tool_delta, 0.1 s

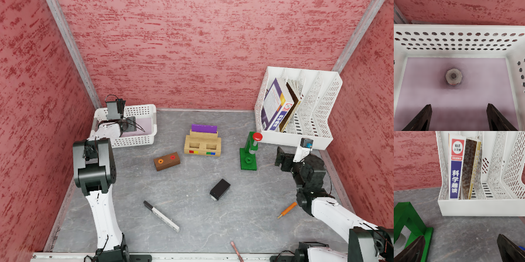R 389 716 502, 8 27 96, 100 4 -9, 93. L -319 802 704, -10 72 69, 99 -1 15, 68. Camera 884, 2 77 64, 100 -2 0

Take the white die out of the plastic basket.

L499496516501495501499
